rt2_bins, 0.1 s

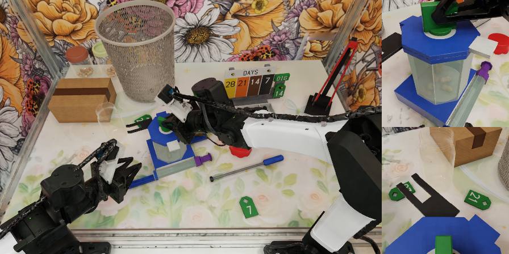R 305 60 173, 37 79 -49, 91 -42 1, 11. L 193 145 144, 75 -58 -32, -62 -79 0, 31. Camera -123 -23 721, 60 3 -80, 0 -100 -3

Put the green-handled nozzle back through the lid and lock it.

0 126 126 127 127 129 107 254 128 128 128 128 128 128 174
